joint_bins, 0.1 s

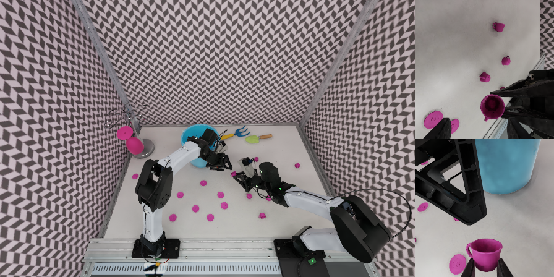R joints 31 79 30 19 -22 3, 288 -60 123, 49 73 -48, 72 -65 -24, 21. L joints -30 112 89 -48 41 -18, 320 -11 146, -12 -69 -71, -29 -66 69, 52. Camera -102 65 887, 64 2 -77, 0 -100 -2

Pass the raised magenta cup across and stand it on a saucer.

128 128 128 128 128 128 42 128 128 128 128 128 128 143
